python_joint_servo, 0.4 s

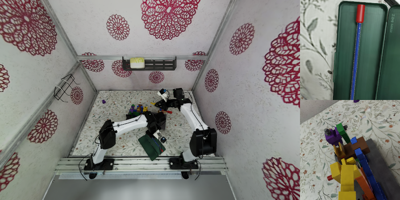R joints 8 89 77 -38 -55 -22, 353 -115 262, 25 85 -46, 84 -43 -33, 14. L joints -62 121 108 -68 13 76, 168 -105 104, -16 -21 -97, -65 76 -6, 14. Camera -118 -61 887, 64 -1 -77, -1 -100 0
right.servo_j([0.132, 1.550, 1.335, -0.668, -0.958, -0.385])
right.gripper.move(0.014)
left.servo_j([-1.082, 2.120, 1.888, -1.184, 0.235, 1.324])
left.gripper.move(0.014)

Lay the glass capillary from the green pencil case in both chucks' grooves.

right.servo_j([0.131, 1.555, 1.322, -0.643, -1.042, -0.399])
right.gripper.move(0.000)
left.servo_j([-1.109, 2.196, 1.981, -1.267, 0.246, 1.379])
left.gripper.move(0.013)
